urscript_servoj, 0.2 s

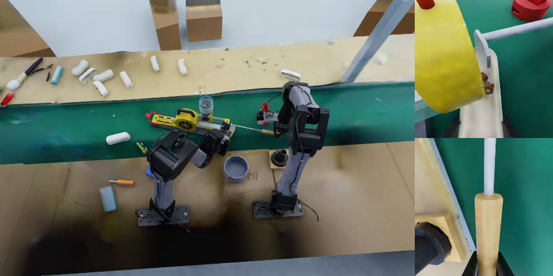R joints -12 115 89 -76 -4 -86, 320 -281 54, -22 13 -97, 93 -28 -25, 18. L joints -42 108 37 35 -4 -4, 333 -46 6, 65 -48 -59, -59 -80 0, 35. Camera -193 49 982, 48 -1 -88, -6 -100 -2
servoj([-0.2129, 2.0154, 1.5451, -1.3295, -0.0755, -1.4990]) # right
rq_move(206) # right
servoj([-0.7285, 1.8828, 0.6467, 0.6108, -0.0693, -0.0704]) # left
rq_move(157) # left

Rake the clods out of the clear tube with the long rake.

servoj([-0.2099, 2.0073, 1.5498, -1.3202, -0.1314, -1.5095]) # right
rq_move(255) # right
rq_move(255) # left
